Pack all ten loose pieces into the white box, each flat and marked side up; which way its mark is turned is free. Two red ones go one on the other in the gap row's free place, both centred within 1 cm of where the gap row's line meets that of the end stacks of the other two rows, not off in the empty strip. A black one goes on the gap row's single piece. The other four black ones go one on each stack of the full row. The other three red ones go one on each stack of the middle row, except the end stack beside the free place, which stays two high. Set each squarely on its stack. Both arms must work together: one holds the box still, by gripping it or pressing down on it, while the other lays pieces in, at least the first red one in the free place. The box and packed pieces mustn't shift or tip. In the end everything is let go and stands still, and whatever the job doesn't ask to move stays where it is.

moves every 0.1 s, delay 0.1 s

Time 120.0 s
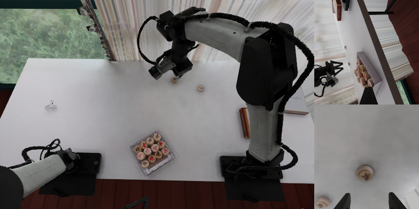C566 R519641349498600504450496587049 L493639237561546564468589467000

R502519498496498497500
R502519498496498497500
R502519498496498497500
R502516498496499498500
R501509499
hold
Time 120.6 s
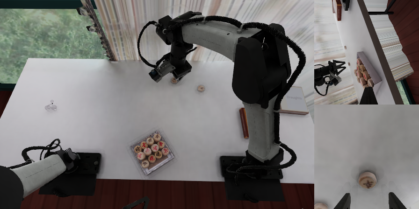C566 R520646349500600501449500586049 L493639237561546564468589467000

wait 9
R500504499
R500509498499500499500
R500512498
R501516497
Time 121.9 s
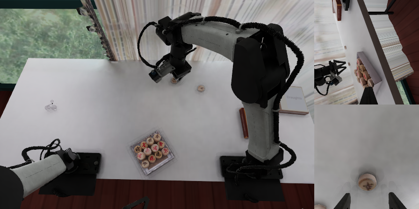C566 R519647349500600500449500586049 L493639237561546564468589467000

R501516497
R501515496
R501512497
R501509497
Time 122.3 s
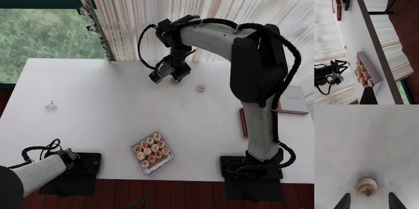C566 R519649349500600500449500586049 L493639237561546564468589467000

R501508496
R501508496
R502508496
R501506497
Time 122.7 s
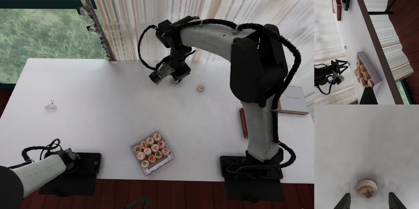C566 R520650349500600500449500586049 L493639237561546564468589467000

R500504498
hold
hold
hold
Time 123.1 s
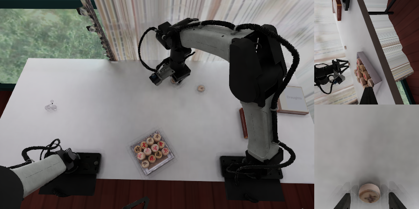C566 R520651348501600499449501586049 L493639237561546564468589467000

R501500500500500499469
R501500500500500499469
R501500500500500500484
R501500500500500500495
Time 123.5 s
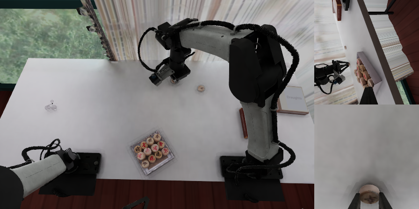C566 R520651348501600499449501586024 L493639237561546564468589467000

R501500500500500499495
R501500500500500500495
R501495500500500500505
R500490499
R494477491
R488464482
R475454463
R465444450
R459445438503502502500
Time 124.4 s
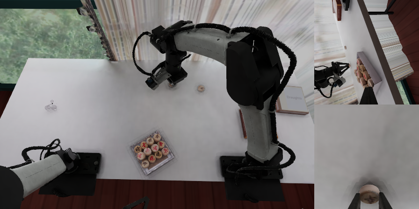C566 R515649341503600497447504585024 L493639237561546564468589467000

R461453429503503502500
R467469423501505501500
R471479422500506500500
R473483423501507501500
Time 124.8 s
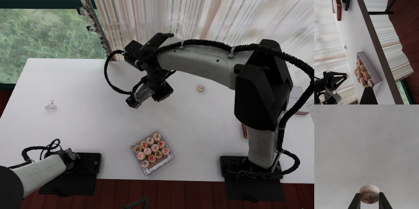C566 R500641317502600499443502582024 L493639237561546564468589467000

R473481425502508502500
R475479430503508504500
R475479435503508506500
R483484451503509506500
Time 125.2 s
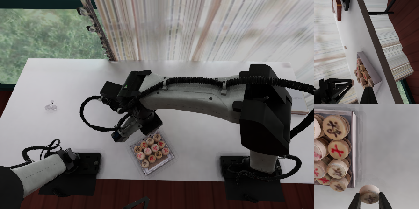C566 R492641290506600498443505582024 L493639237561546564468589467000

R486488464503508506500
R490492484503508507500
R492495496502507507500
R494494503502505507500
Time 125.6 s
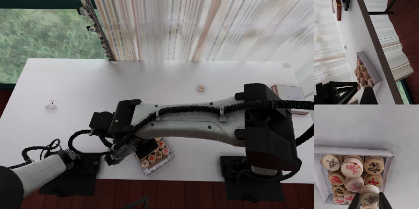C566 R490643277507600499445504584024 L493639237561546564468589467000

R494493504502504507500
R495492504502503506500
R495492504502503505500
R496492504502502505500
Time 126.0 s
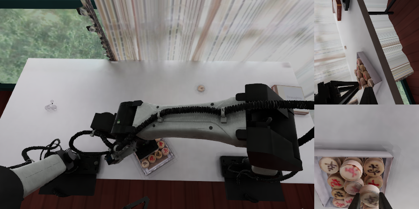C566 R490643277505600499447503585024 L493639237561546564468589467000

R496492504502502505500
R496492504501502505500
R496492504501502505500
R496492504502502505500
R496492504501501504500
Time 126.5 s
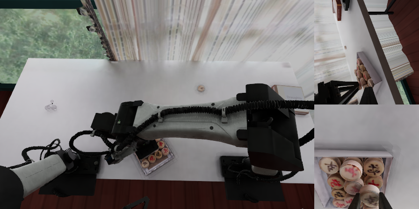C566 R490643277505600500448503585024 L493639237561546564468589467000

R495492503501501504500
R496493503501501503500
R497493502
R499493501
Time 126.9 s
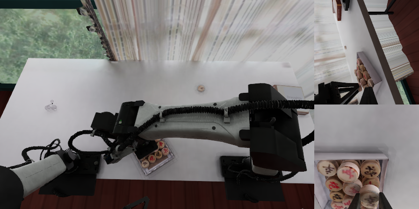C566 R488643277501600500448501586024 L493639237561546564468589467000

R500495501
R501497501
hold
hold
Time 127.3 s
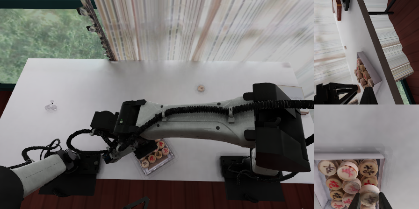C566 R488642277500600501449499586024 L493639237561546564468589467000

hold
R501501501
R501504502
R501506502
R501507501
R500508500
R500509500
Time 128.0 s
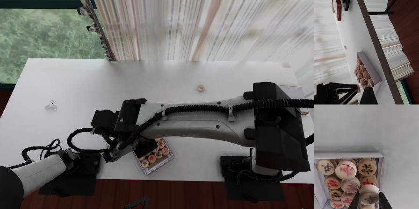C566 R488642278500600501449499586024 L493639237561546564468589467000

R500509500
R501509500
R501509500
R502509500
R501508500
R501506500
R500505500
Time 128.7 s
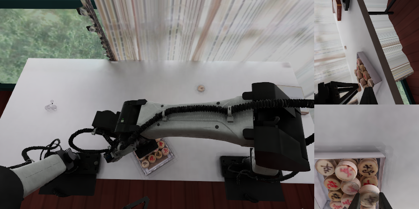C566 R488643278500600500449500586024 L493639237561546564468589467000

R501504500
R501504500
R501504499
R501504499
R501504499
R501504499
R501503499
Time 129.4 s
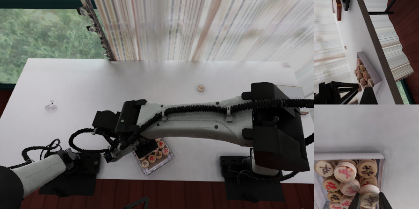C566 R488643278500600500449500586024 L493639237561546564468589467000

hold
hold
hold
R500500500500500500514
